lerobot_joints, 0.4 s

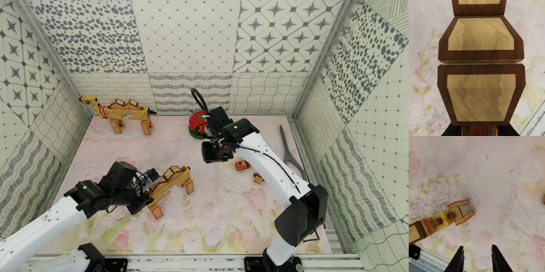R joints 32 95 98 -69 -8 21, 317 -86 222, 25 32 -91, 25 -93 -26, 32. L joints -37 60 50 -49 6 12, 202 134 145, 33 -40 -86, -77 -64 0, 31. Camera -107 -68 869, 63 0 -77, -1 -100 0
{"right_j1.pos": 32.0, "right_j2.pos": 94.9, "right_j3.pos": 98.5, "right_j4.pos": -69.4, "right_j5.pos": -7.9, "right_j6.pos": 20.5, "right_grip.pos": 35, "left_j1.pos": -36.8, "left_j2.pos": 59.9, "left_j3.pos": 49.9, "left_j4.pos": -48.8, "left_j5.pos": 6.2, "left_j6.pos": 12.0, "left_grip.pos": 34}

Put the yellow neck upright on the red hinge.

{"right_j1.pos": 25.3, "right_j2.pos": 92.8, "right_j3.pos": 91.7, "right_j4.pos": -66.0, "right_j5.pos": -3.6, "right_j6.pos": 23.6, "right_grip.pos": 48, "left_j1.pos": -36.8, "left_j2.pos": 60.2, "left_j3.pos": 49.7, "left_j4.pos": -48.3, "left_j5.pos": 6.2, "left_j6.pos": 11.9, "left_grip.pos": 0}
